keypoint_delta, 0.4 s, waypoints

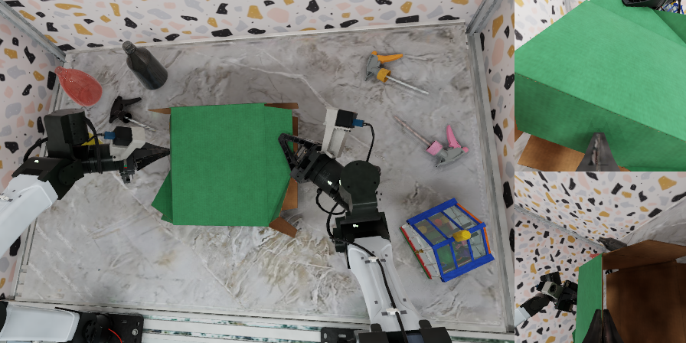R -59 639 245, -71 6 70, 36 88 29, 3. L -321 678 248, 90 40 18, 20 1 -98, 0. Camera 844, -17 95 27, 98 17 0

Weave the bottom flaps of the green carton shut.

R500499500502502500498494498 L494513515497505502497506502
